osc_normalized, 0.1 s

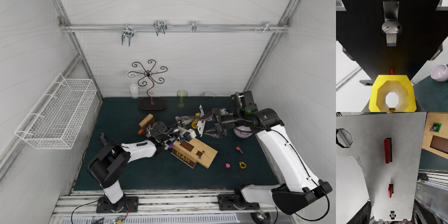R 234 -100 357, 16 84 -51, -46 -39 -79, 60. L 290 -86 319, 28 -92 29, -43 -39 -81, 32. Camera -135 66 887, 64 -2 -76, -2 -100 1

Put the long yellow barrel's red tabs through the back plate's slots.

[0.000, 0.007, -0.009, 0.000, 0.000, 0.000, -0.05, -0.003, -0.004, -0.008, 0.009, 0.008, 0.007, 1.00]
